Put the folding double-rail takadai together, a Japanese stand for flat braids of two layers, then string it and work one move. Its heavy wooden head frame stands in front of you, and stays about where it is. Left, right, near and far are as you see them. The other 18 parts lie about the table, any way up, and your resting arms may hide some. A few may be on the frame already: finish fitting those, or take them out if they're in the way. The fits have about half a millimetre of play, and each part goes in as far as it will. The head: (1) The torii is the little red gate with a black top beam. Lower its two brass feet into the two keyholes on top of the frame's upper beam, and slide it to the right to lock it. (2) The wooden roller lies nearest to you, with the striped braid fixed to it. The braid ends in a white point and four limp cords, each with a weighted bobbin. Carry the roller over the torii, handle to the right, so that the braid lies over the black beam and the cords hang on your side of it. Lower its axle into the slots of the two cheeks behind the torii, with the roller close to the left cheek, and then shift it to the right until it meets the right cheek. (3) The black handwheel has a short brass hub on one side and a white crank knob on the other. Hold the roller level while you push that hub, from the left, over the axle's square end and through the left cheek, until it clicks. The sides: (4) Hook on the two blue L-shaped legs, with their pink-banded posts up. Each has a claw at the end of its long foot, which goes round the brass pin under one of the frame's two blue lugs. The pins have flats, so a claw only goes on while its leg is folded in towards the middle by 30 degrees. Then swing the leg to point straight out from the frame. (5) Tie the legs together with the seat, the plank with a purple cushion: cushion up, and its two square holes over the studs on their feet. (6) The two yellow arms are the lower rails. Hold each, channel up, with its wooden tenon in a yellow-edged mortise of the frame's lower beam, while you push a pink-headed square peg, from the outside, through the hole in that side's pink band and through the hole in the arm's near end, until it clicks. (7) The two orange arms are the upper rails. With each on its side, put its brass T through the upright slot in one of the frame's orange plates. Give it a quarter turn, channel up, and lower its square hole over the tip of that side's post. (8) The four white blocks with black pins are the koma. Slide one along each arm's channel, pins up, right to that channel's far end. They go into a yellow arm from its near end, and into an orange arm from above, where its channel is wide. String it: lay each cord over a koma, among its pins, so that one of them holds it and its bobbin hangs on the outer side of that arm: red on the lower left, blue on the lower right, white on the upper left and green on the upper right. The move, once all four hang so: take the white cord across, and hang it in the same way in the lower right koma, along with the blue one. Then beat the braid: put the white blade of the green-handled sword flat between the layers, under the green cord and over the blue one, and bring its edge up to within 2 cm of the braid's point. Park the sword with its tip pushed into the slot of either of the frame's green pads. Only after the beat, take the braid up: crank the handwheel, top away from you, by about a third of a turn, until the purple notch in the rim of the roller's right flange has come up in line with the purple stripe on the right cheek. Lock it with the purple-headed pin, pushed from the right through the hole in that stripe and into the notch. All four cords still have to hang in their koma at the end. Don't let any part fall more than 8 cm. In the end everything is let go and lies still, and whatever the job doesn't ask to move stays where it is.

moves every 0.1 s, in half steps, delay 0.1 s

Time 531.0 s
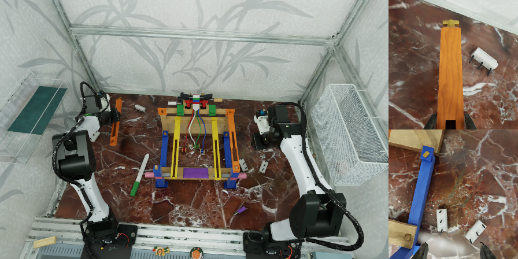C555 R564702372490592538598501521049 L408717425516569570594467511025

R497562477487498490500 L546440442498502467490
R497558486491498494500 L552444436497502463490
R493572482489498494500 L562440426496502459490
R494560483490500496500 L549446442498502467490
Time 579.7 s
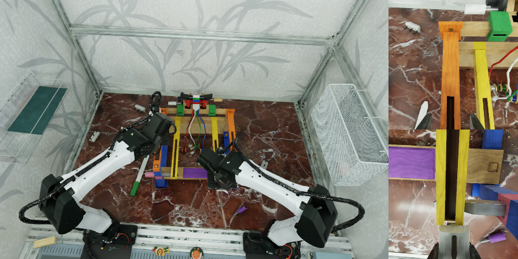C555 R525711335500598521600499502026 L465689381501569572600498500036

R496498530510504501500
R496498530510504501500
R496498530511504503500
R494498531511504503500
R496498530511504503500
R494498520513506501500
R494500511513506501500
R493500504513506501500
R494502500513506501500
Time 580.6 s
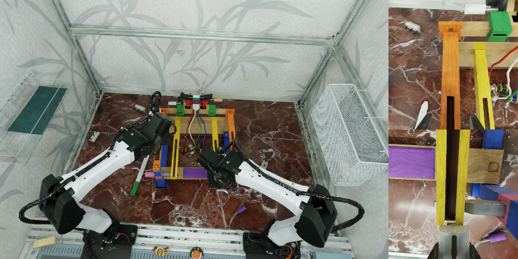C555 R525711335501598521600499502026 L465689381501569572600498500036

R496502496511506503500
R496500490508506503500
R496500484504506504500
R496500479503504503500
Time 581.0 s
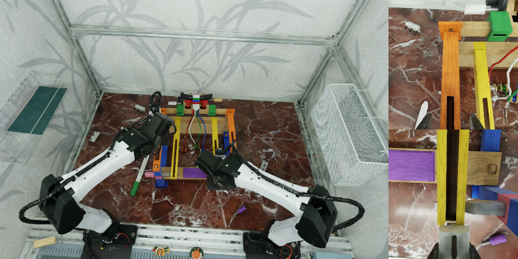C555 R524712335502597525600498500026 L465689381501569572600498500036

R500502480
R504500484
R506500489
R506500491
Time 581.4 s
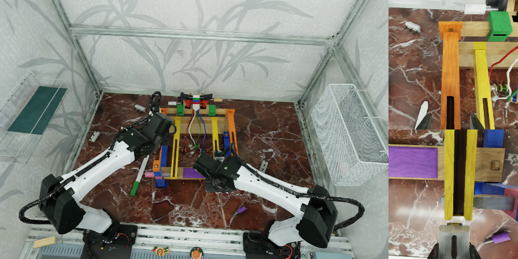C555 R523712334501597525600499500026 L465689381501569572600498500036

R504500490
R504500490
R504500490
R504500490
R504500490
R504500490
R504500490
R504500493
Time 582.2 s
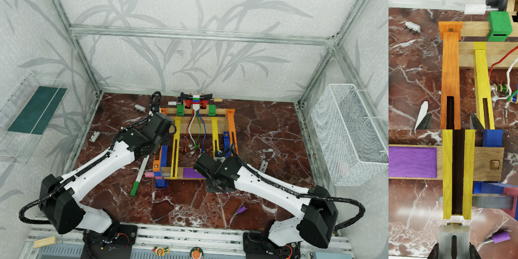C555 R524712333501597526600499499026 L465689381501569572600498500036

R501498496
hold
hold
hold
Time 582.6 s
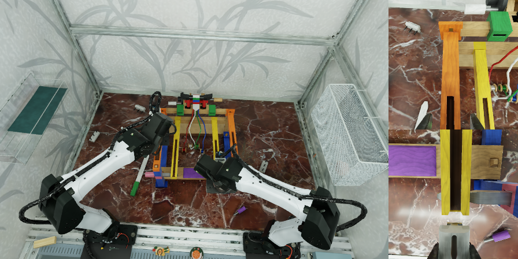C555 R524712333501597526600499499026 L465689381501569572600498500036

R503500503
R503500506
R503500508
R503498511501498501500
R501498510
R501498510
R500500508
R501500507
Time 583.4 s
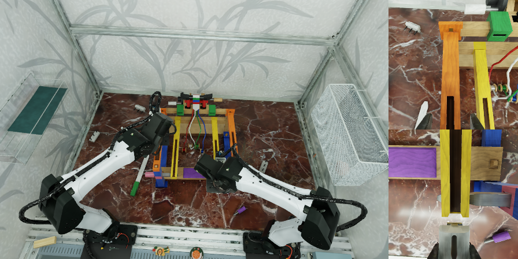C555 R524712333501596526600500499026 L465689381501569572600498500036

R501500507
R501500504
R501500504
R501500504
R501500504
R501500504
R501500504
hold
